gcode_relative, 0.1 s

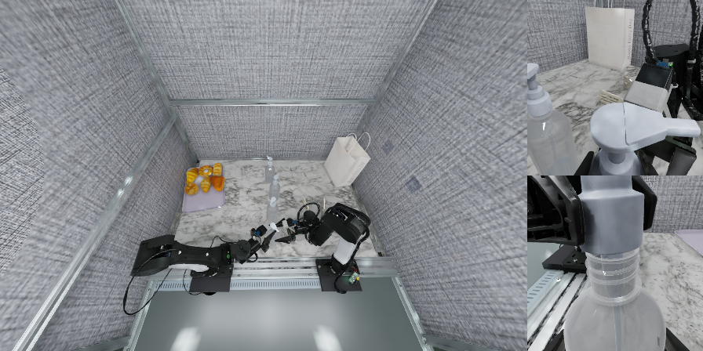R 137 -6 111, -17 98 -10, 99 17 -1, 65. L 131 13 192, 64 -76 -10, -76 -65 0, 29. Camera -120 56 905, 62 -1 -79, -1 -100 0

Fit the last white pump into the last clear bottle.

T1 G91 G1 X0.0 Y0.0 Z0.0 A0.0 B0.0 C0.0 S60.3
T2 G91 G1 X0.2 Y-0.9 Z0.0 A0.0 B0.0 C0.0 S17.9
